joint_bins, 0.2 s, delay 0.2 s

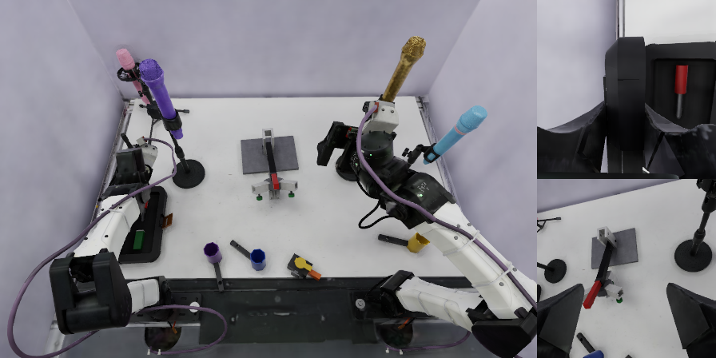R joints 37 61 69 -34 25 31, 289 -149 335, 91 16 -37, 4 -95 -31, 92. L joints 7 72 42 -16 -25 28, 299 431 140, 58 50 -65, 3 -80 -60, 37. Camera -157 12 948, 51 1 -86, -1 -100 -1

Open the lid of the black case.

128 128 128 128 128 128 255 153 140 147 110 163 133 0
